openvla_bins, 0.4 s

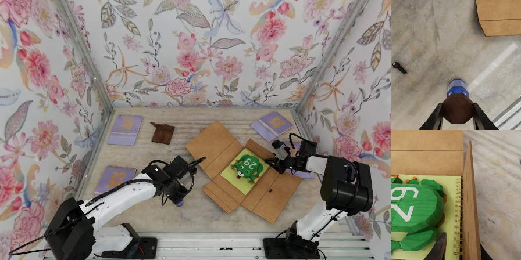R 351 141 963, -61 -4 79, 67 -56 49, 26. L -66 255 808, 20 45 87, 69 56 -45, 34. Camera 878, 1 -64 -77

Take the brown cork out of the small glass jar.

128 128 128 128 128 128 71 135 107 168 127 125 130 79
